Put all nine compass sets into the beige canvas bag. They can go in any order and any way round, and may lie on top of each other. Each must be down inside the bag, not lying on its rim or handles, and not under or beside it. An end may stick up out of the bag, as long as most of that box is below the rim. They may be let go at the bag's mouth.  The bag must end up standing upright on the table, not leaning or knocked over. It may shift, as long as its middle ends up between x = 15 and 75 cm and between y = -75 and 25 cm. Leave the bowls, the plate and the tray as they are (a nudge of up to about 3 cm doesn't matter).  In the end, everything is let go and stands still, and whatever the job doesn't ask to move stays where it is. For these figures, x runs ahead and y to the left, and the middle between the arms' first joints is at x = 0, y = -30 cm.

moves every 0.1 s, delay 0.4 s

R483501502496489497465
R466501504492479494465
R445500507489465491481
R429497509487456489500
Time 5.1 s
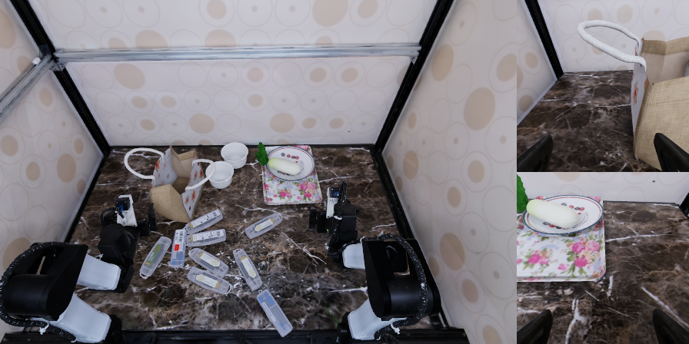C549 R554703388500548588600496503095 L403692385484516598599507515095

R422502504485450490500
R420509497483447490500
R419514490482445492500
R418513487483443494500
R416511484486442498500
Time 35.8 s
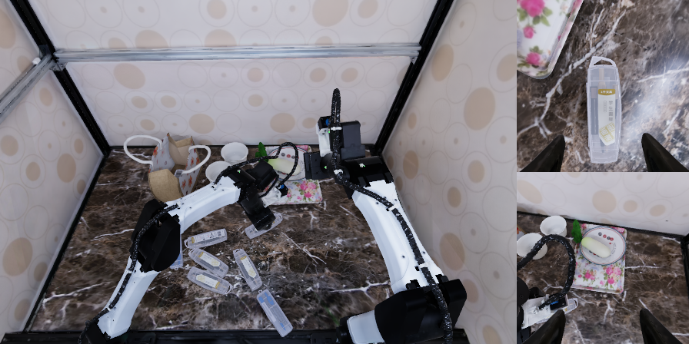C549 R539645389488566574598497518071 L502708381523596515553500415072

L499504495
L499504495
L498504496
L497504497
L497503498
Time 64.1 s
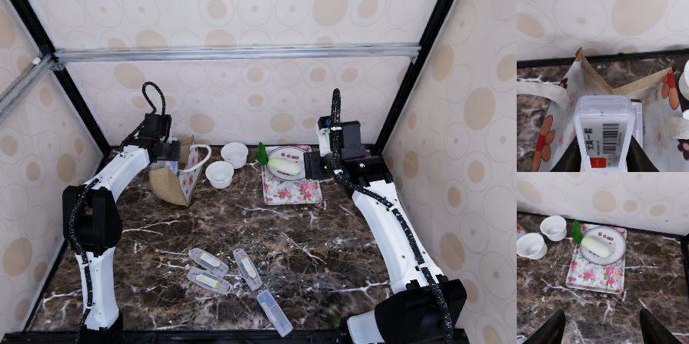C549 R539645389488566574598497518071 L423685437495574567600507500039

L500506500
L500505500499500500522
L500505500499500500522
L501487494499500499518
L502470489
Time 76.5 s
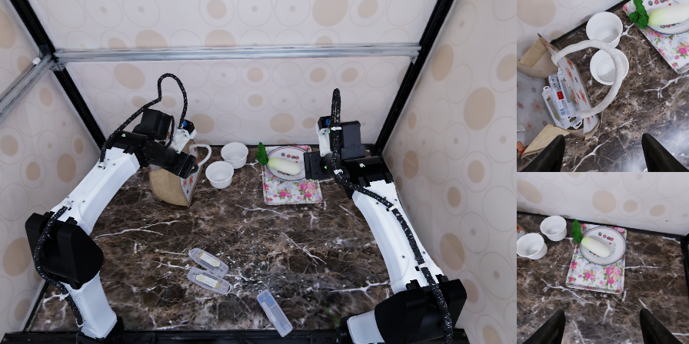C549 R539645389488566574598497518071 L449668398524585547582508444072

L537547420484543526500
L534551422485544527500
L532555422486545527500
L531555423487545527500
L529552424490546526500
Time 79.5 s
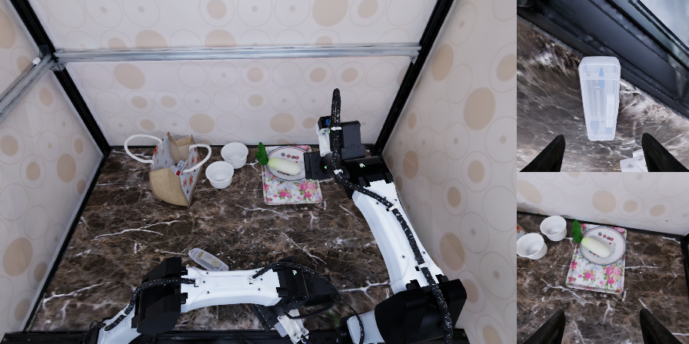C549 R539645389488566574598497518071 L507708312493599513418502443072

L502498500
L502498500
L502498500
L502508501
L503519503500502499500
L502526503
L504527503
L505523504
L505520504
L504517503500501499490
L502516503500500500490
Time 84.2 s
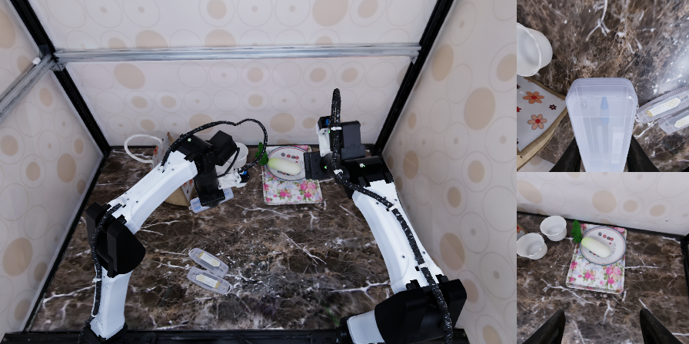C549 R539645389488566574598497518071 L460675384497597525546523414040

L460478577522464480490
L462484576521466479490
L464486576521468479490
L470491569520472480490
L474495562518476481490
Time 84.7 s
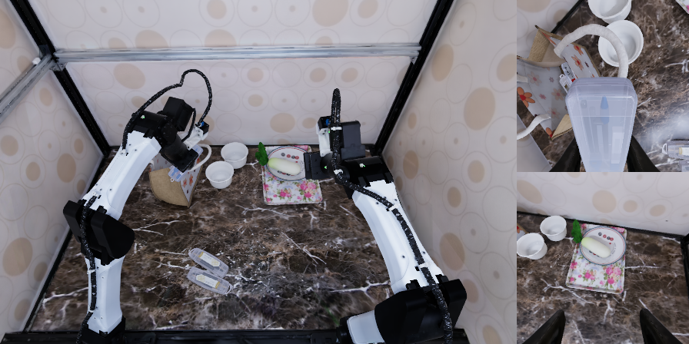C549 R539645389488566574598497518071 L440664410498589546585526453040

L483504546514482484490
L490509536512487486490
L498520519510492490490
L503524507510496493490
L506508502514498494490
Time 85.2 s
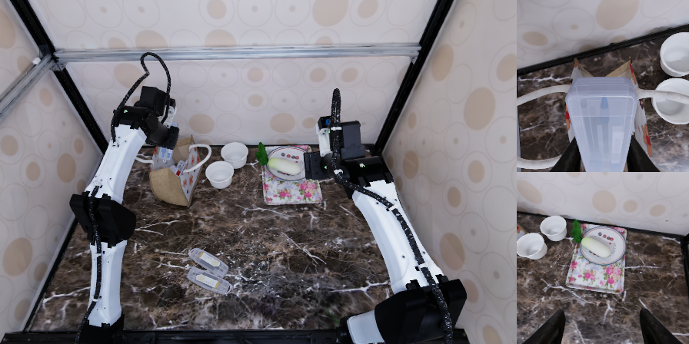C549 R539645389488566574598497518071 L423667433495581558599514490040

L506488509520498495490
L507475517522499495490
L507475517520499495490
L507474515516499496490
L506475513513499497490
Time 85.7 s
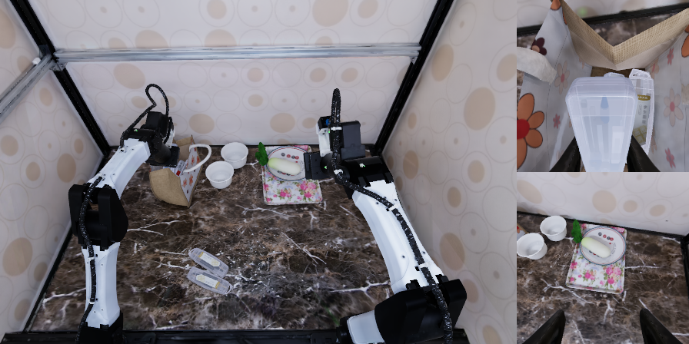C549 R539645389488566574598497518071 L421692430494586550599509496040

L505475510511499497490
L505476509510499497490
L505476508509499498490
L505476507508499498490
L504476506508500498490
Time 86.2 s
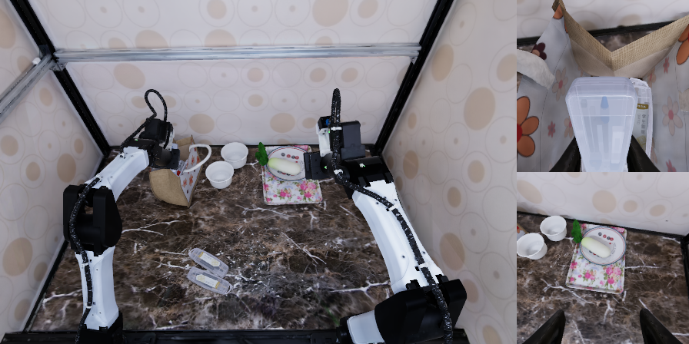C549 R539645389488566574598497518071 L422692432496581558600507497040

L502479505507500498490
L501486504505500499490
L502497502
L501505500
L500507499
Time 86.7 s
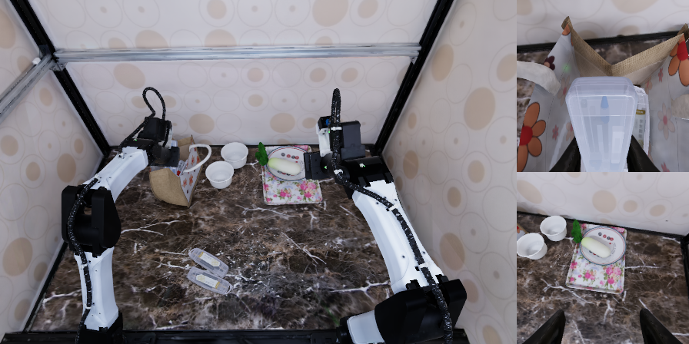C549 R539645389488566574598497518071 L422687433497577563600506498040

L500507499
L500507499
L500506499
L500506499
L500505500
L500505500
L500505500
L500505500498500500521
L500504500498500500521
L500488494498500500518
L501471489
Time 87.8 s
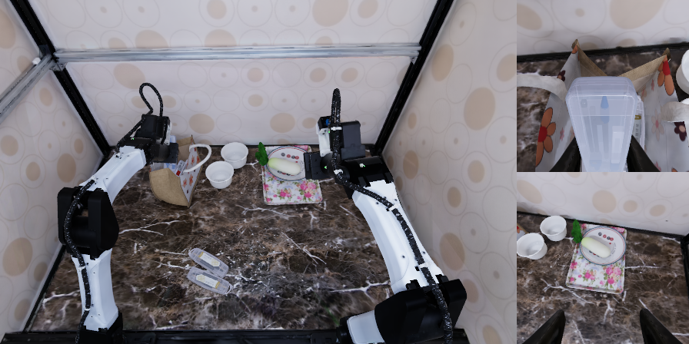C549 R539645389488566574598497518071 L422684434497576565600505499040

L505461475497497494500
L509457461495494489500
L517463438490489480500
L524469422486486474500
L530492412479482472500
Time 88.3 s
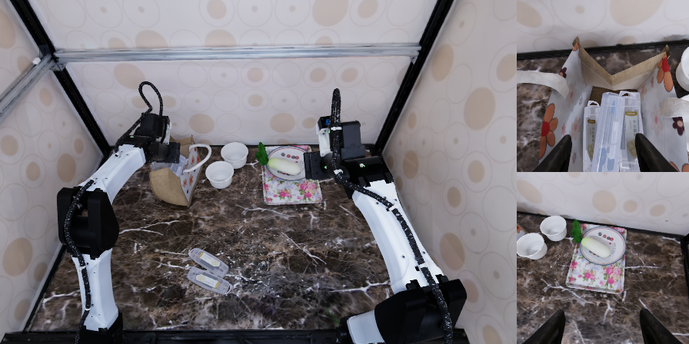C549 R539645389488566574598497518071 L422682433497577563600505499059

L533511411474480472500
L534530414469478475500
L533539416466477478500
L532541419466477483500
L531540421466477487500
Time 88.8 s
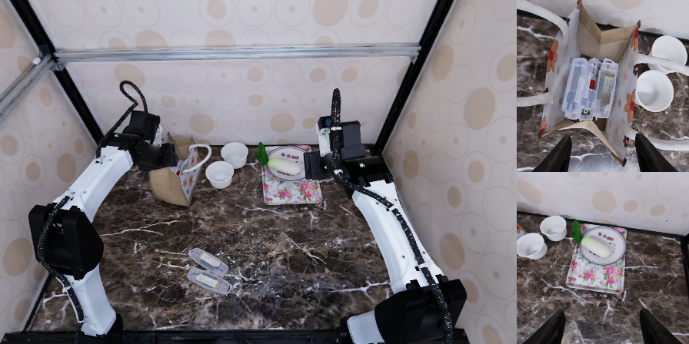C549 R539645389488566574598497518071 L429673408509586551596480517059

L531539423466478492500
L531539425465480495500
L528537430467483499500
L525538434467485502500
L518534446472488504500
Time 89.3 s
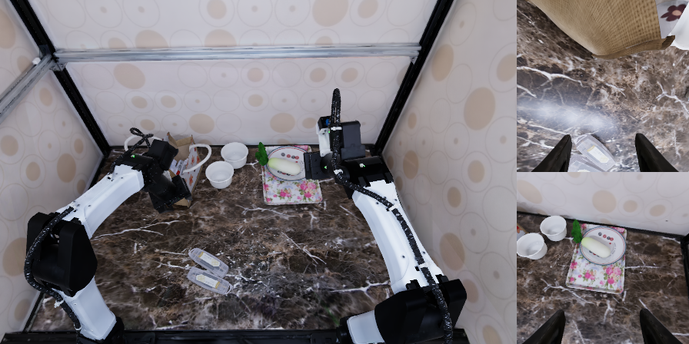C549 R539645389488566574598497518071 L442692379518597515584477550059

L512528454476490505500
L504515468484493504500
L500506477489495503500
L496502482491497503500
L495502483492498503500
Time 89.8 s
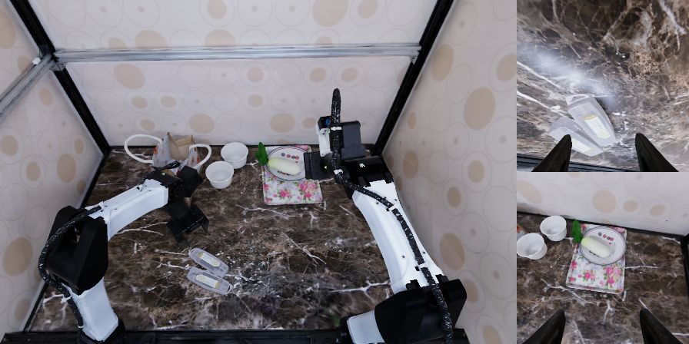C549 R539645389488566574598497518071 L453706360518597486575495566059

L495502483492499503500
L495502484493499503500
L496502485493500503500
L497502489495500502500
L498501493497500501500
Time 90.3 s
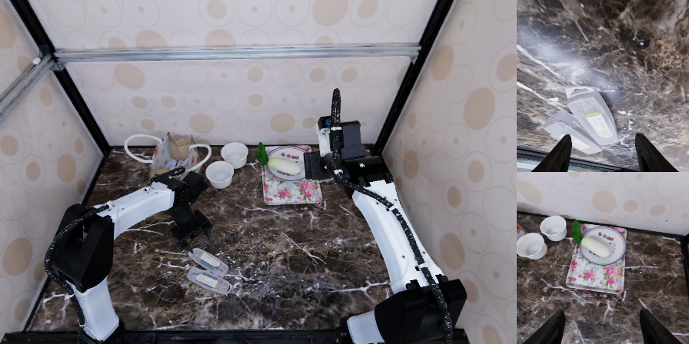C549 R539645389488566574598497518071 L454707358518597483573498569059

L499500497
hold
hold
hold
hold
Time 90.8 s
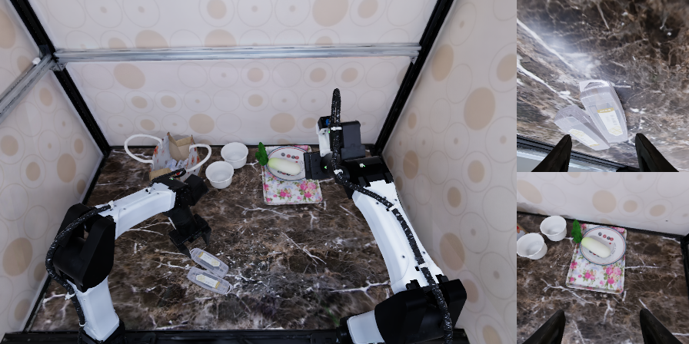C549 R539645389488566574598497518071 L453708354516596477572505569059

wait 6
L499496502504490503500
L498494502507480507500
L497505503509476508500
L498515506511475508500
L498527509509482506500
L499532511507488504500
L501524514507493501500
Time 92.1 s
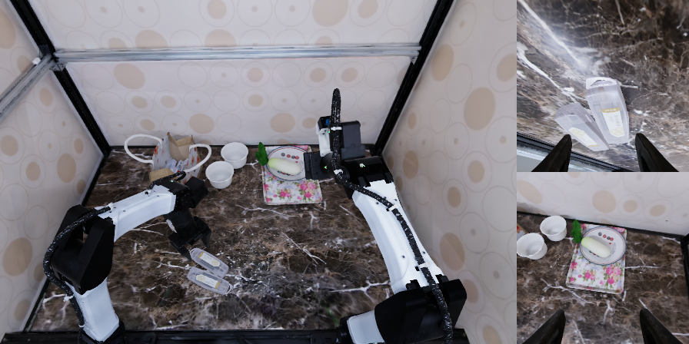C549 R539645389488566574598497518071 L453708353514597480564506577059

L501521513505496501500
L501513511504498501500
L499512508503499501500
L499512508503499501500
L499512508503499501500
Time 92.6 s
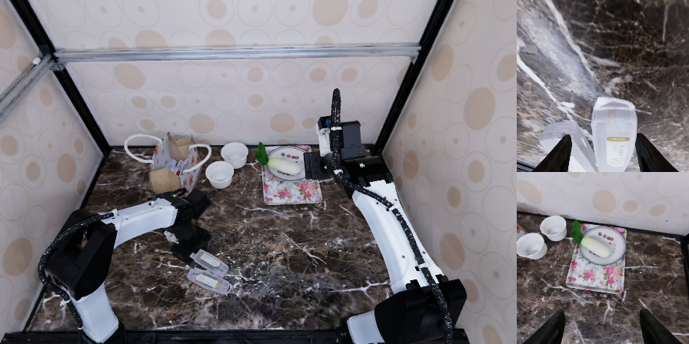C549 R539645389488566574598497518071 L453716352513598486551505586059

L499512508503499501500
L499512508503499501500
L499512508503499501500
L499512508503499501500
L499512508503499501500
L499512508503499501500
L499512508503499501500
L499512508503499501500
L499512508503499501500
L499503509503499501495
L499494510503499501495
L499494510503500501500
L500495512504500501500
L499500510504500501500
L499505509503500501500
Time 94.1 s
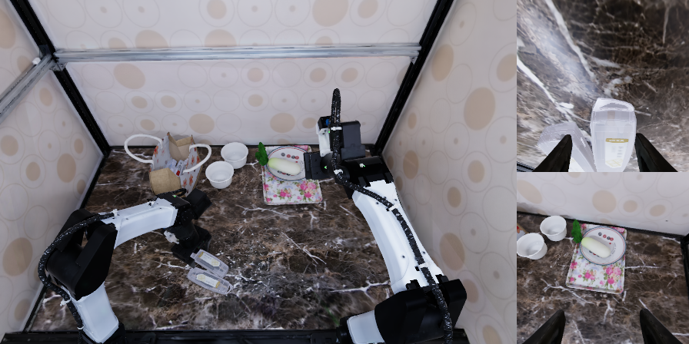C549 R539645389488566574598497518071 L453716352513598486550506586055

L499509509503500501500
L498512507503500502500
L497513506
L496512505
L497508505
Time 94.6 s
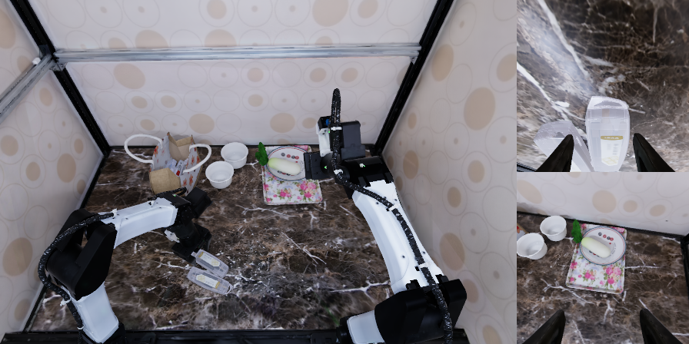C549 R539645389488566574598497518071 L454716354514598488550503586055

L497506505
L496505504
L496505504
L496505503
L497505503
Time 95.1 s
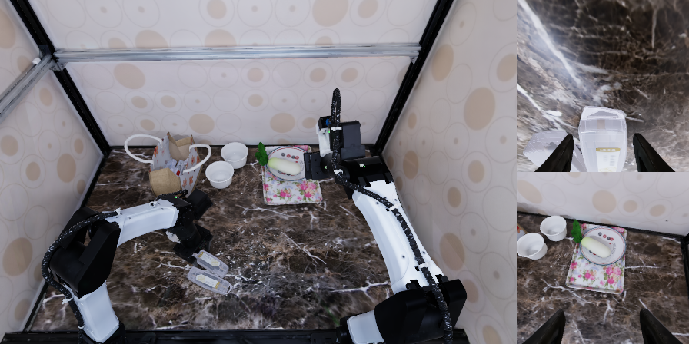C549 R539645389488566574598497518071 L454718354514598489550503586055

L497503502
L498501501
hold
hold
hold
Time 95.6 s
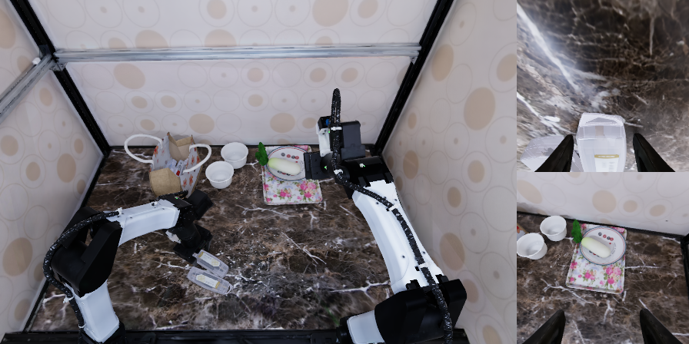C549 R539645389488566574598497518071 L453720355512599490550503586055

hold
L501499500500500499460
L501499500500500499460
L501499500500500499478
L501498500500500499478
L500481503500501499478
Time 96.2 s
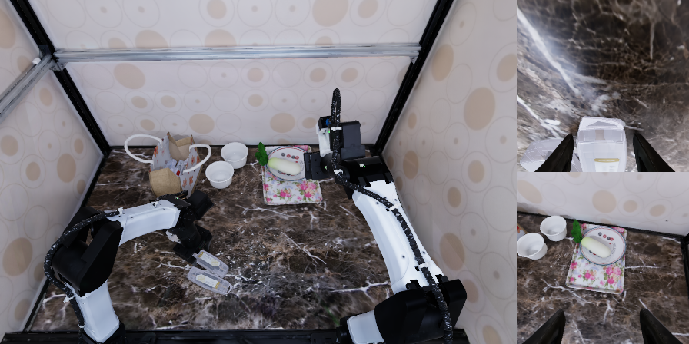C549 R539645389488566574598497518071 L453720355511599490550503586038

L498465506501501499490
L494444523507506497490
L490428540513509495490
L483423553518514495490
L478426556520518497490
L476432556522522501490
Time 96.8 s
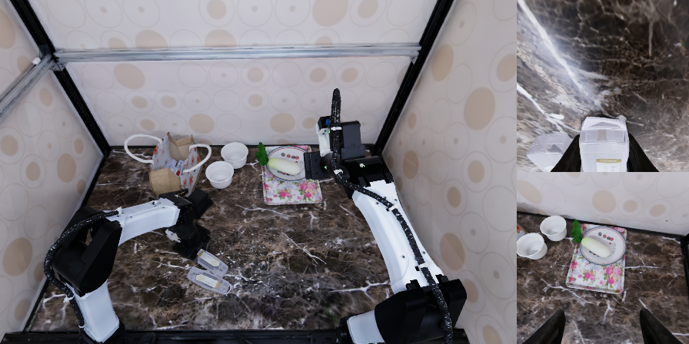C549 R539645389488566574598497518071 L453715356511599490552503585038

L475435557523524503490
L476438559525525505490
L476442562526525507490
L476446564527526510490
L476445566529526512490
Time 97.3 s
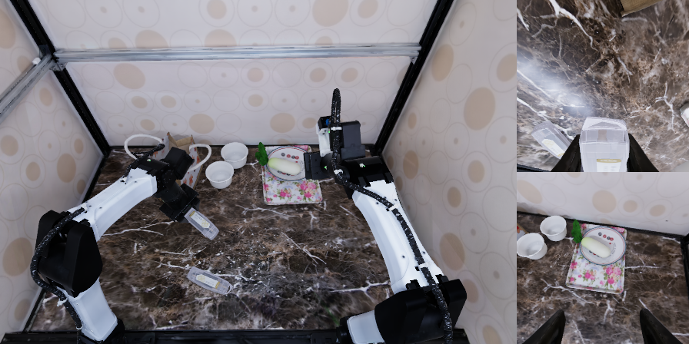C549 R539645389488566574598497518071 L446686380518597515565477573038

L476445570531526516490
L476444572533525519490
L478452575533524523490
L479458578533523526490
L483474577530520529490
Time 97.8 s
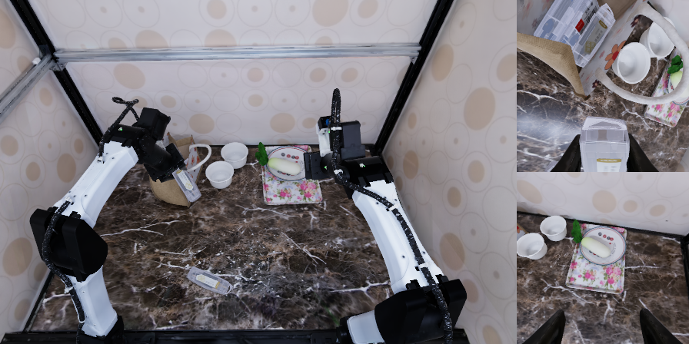C549 R539645389488566574598497518071 L437665405518589542584464541038

L485484576528518530490
L488500562521514527490
L490507552516510524490
L491518530506506517490
L493523515499503512490
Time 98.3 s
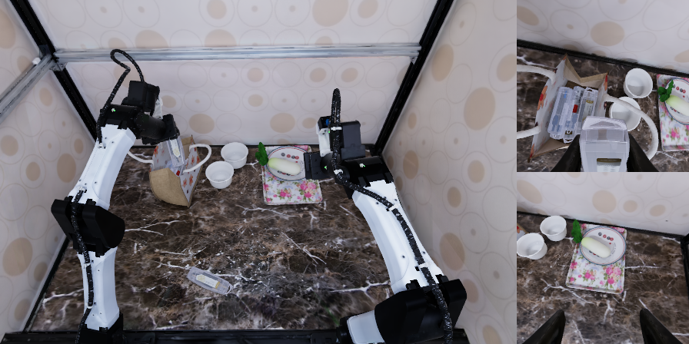C549 R539645389488566574598497518071 L431656431509575565598482507038

L495524503498501507490
L496525498500501504490
L497519498503500502490
L499495504511500500490
L501465516518500498490
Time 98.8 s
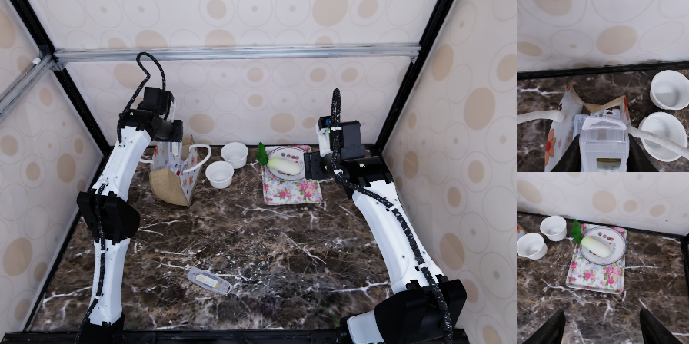C549 R539645389488566574598497518071 L428670440500578563600503497038

L501453519519500498490
L501451520518500498490
L501458515515500499490
L501462513513500499490
L501462512513500499490
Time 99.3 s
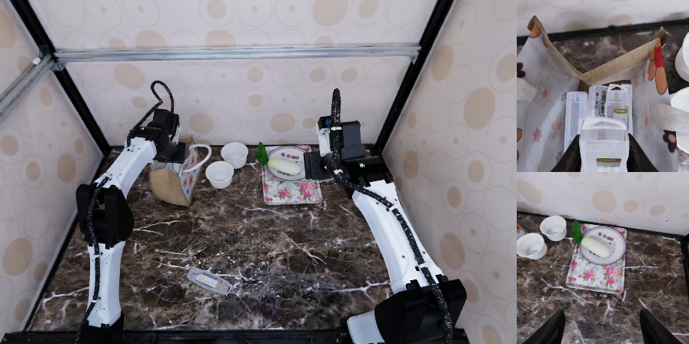C549 R539645389488566574598497518071 L427687435498584554600505497038

L500466511512500499490
L500473508509500499490
L500486506505500500490
L501499503
L500505501
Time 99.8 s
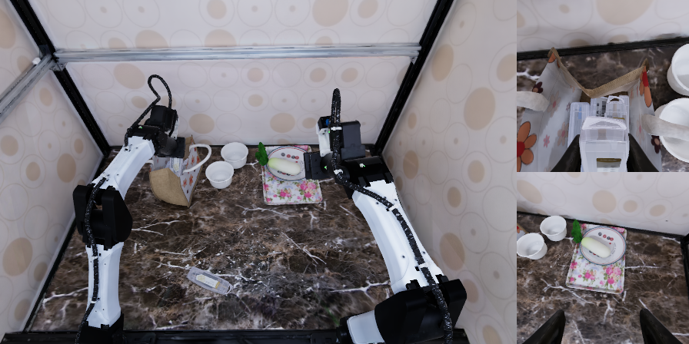C549 R539645389488566574598497518071 L427681438498579561600505497038

L500507500
L500508500
L500507500
L500507500
L500507500
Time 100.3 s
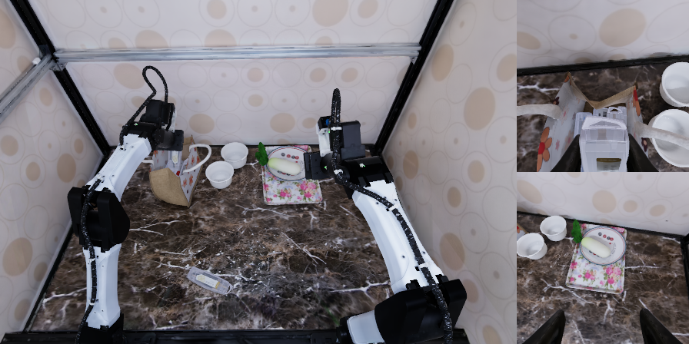C549 R539645389488566574598497518071 L427675439498575566600504497038

L501508500
L500508500
L500508500
L500508499
L500506499
L500503498
L500501499
L500501499
L500501499499500500523
L500500500500500500523
L500483494500501500519
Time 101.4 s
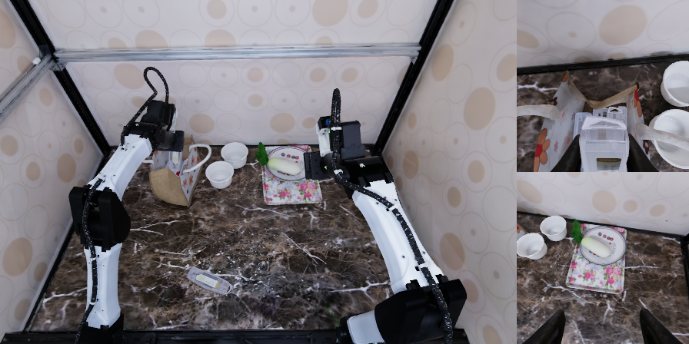C549 R539645389488566574598497518071 L427676439498576565600505497038

L500467488
L504463471496506503500
L508469456492511507500
L514490429484520513512
L522496411481528516512
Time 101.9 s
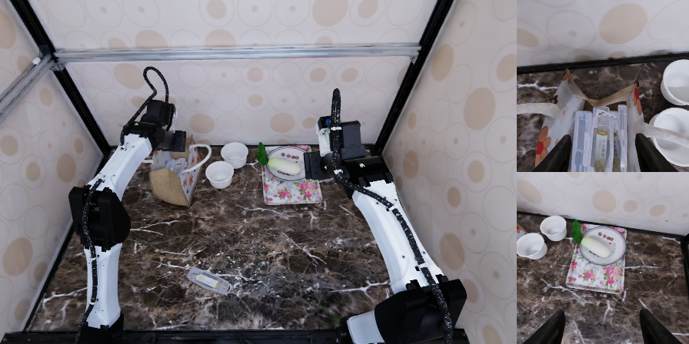C549 R539645389488566574598497518071 L427673438498576565600505497060

L528507401479534518507
L529512403481538518500
L529525407481541518500
L529533410481542517500
L529537414482544516500
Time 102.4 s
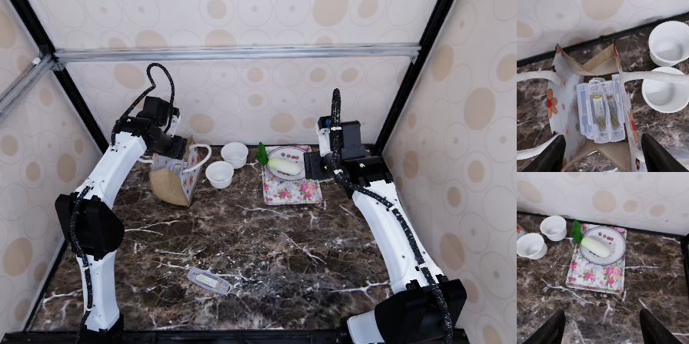C549 R539645389488566574598497518071 L432669416499585552595517473071

L528537415483545514500
L527537416485547512500
L527536416485548510500
L528537418486550507500
L529537420487551505500
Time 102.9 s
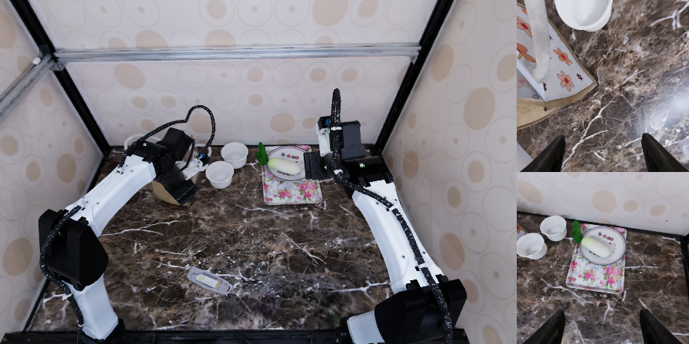C549 R539645389488566574598497518071 L444684382499596529562523425071

L526535424488549503500
L524532428489547502500
L519524444492538499500
L514517456493530498500
L507507473495518497500
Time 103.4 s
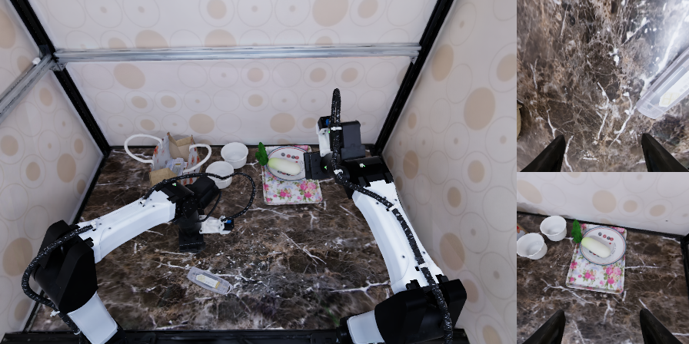C549 R539645389488566574598497518071 L454701350496599510502510401071

L502501483496509497500
L498498488497504497500
L497498487496502498500
L496498487496501499500
L496498486496501499500
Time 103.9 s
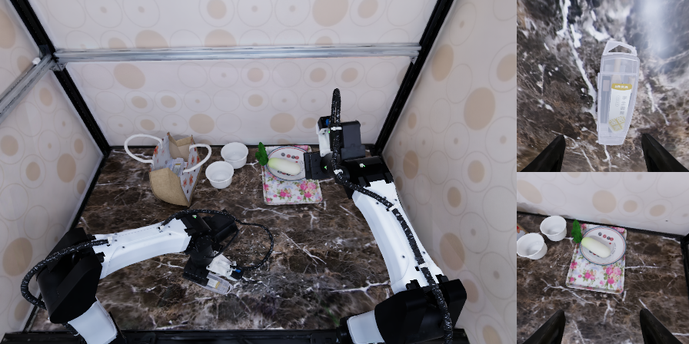C549 R539645389488566574598497518071 L460708338498600506466505406071

L496498488496501499500
L496499490497501500500
L497500494
L497501496
L498501498
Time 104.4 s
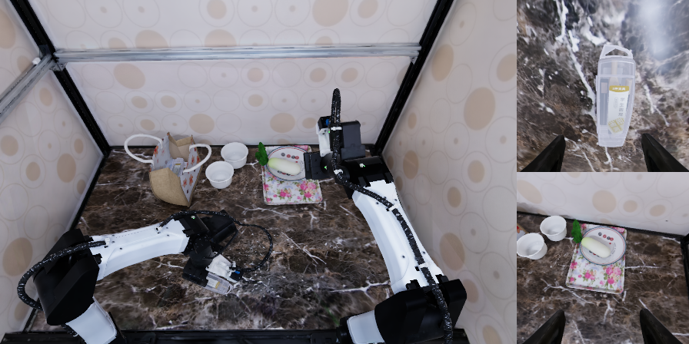C549 R539645389488566574598497518071 L460708336500600505465505407071

hold
hold
hold
L500512500
L500523499500502500500
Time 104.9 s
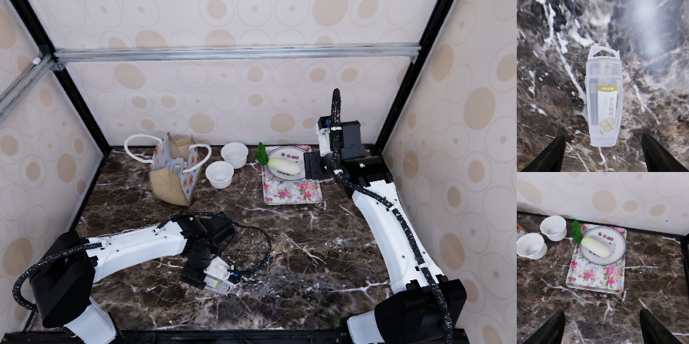C549 R539645389488566574598497518071 L459708334500600502464502407071

L501529500
L505529503
L507525506
L507521506
L507515506501500498491
L506512505501500499491
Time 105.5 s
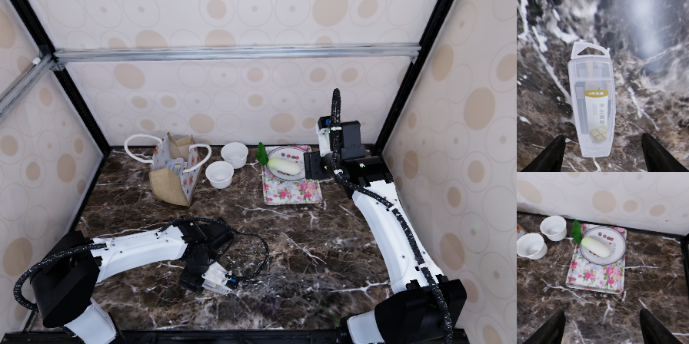C549 R539645389488566574598497518071 L457714332499600501463501407071

L505509504501500499494
L503508503
L502507502
L502506503
L502506503
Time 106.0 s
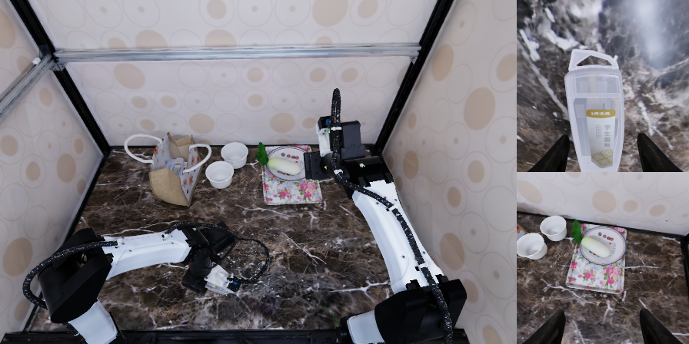C549 R539645389488566574598497518071 L459718333500600503463502407063

L502505502
L501503502
hold
hold
hold
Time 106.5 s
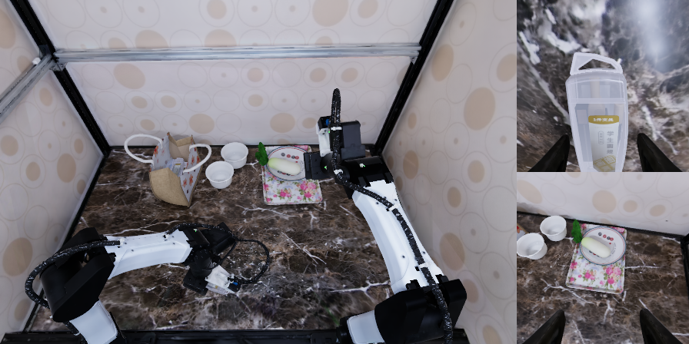C549 R539645389488566574598497518071 L459720334500600502462502407063

hold
L500500500500500500460
L500500500500500500460
L500499500500500500471
L500499500500500500474
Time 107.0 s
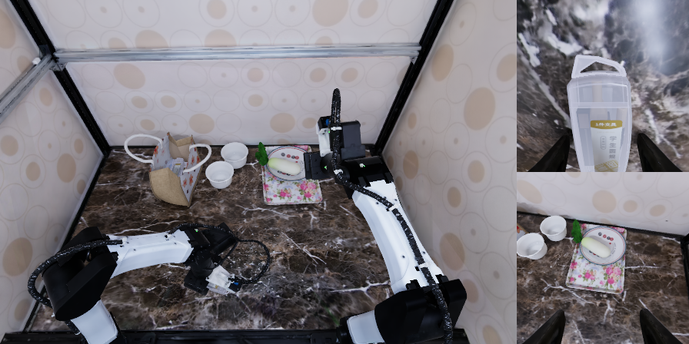C549 R539645389488566574598497518071 L459720334500600503462503407063

L499483503500498500474
L498467506501497500474
L493450523503487498490
L488438539507477495490
L477436555510466493490
